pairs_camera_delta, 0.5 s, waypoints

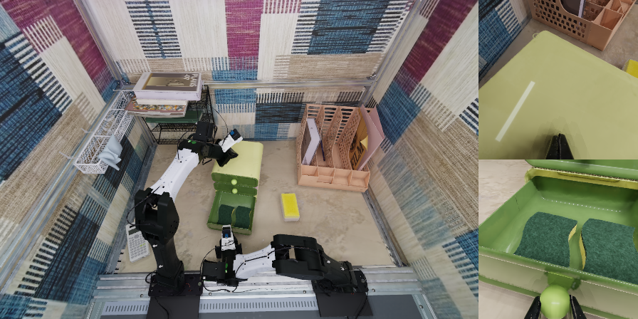R -45 314 859, -6 -51 86, 100 -8 2, 23. L -18 -19 869, 70 11 70, 44 71 -55, 0. Camera 906, -2 -63 -78

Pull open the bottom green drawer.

R: position x=+3 y=+0 z=+1 rotation rx=+0.0 ry=+0.3 rz=+0.2 grip=+13 | L: position x=+1 y=+9 z=+7 rotation rx=-2.0 ry=-0.4 rz=+0.4
